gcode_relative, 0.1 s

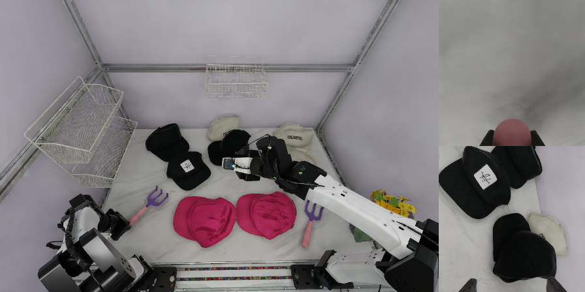R 324 -15 257, 60 55 -57, 74 -12 66, 54. L 173 419 39, 23 -13 -96, 58 81 3, 25. Camera -56 60 796, 64 -1 -76, -1 -100 1

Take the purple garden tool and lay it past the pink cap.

T1 G91 G1 X0.0 Y0.0 Z0.0 A0.0 B0.0 C0.0 S55.4
T2 G91 G1 X-0.2 Y-0.2 Z-2.1 A0.0 B0.2 C0.1 S0.0
